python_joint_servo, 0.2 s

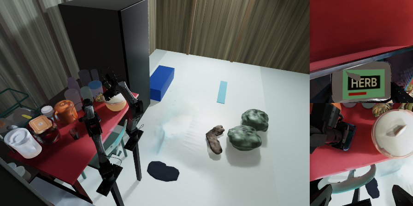R joints -28 71 96 -85 -6 -11, 229 -281 325, 50 -14 -86, -26 -97 1, 92. L joints -42 154 145 -59 1 -99, 443 -228 41, 27 -27 -92, 77 -51 38, 85. Camera -483 551 1176, 28 -69 -66, -93 -37 0
right.servo_j([-0.494, 1.231, 1.668, -1.477, -0.112, -0.196])
right.gripper.move(0.092)
left.servo_j([-0.741, 2.685, 2.535, -1.023, 0.016, -1.720])
left.gripper.move(0.085)

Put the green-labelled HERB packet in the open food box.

left.gripper.move(0.092)
